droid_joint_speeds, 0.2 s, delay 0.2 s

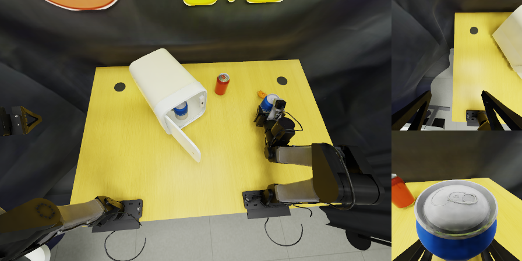R joints -7 94 18 60 4 -1, 384 -363 86, 94 -18 -28, -18 -98 2, 66. L joints 40 89 111 -89 18 36, 272 474 311, 48 2 -88, 2 -100 -2, 92. Camera 58 7 717, 35 -5 -94, -7 -100 3

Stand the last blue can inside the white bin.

[0.67, -0.10, -0.02, -0.11, 0.13, 0.04, 0.46, 0.00, 0.00, 0.00, 0.00, 0.00, 0.00, 0.00]
